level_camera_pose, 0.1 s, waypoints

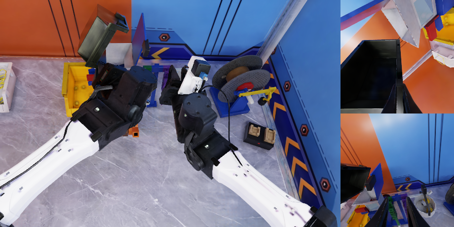R 90 505 430, -13 2 99, 96 25 12, 31. L -105 513 427, -44 23 87, -50 74 -45, 10. Camera 847, 12 85 51, 99 -14 0
R522626358487502599596525512031 L474628357456523587450574455010

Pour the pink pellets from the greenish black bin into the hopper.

R522626358487502599596524512031 L472627357458526587456578455000
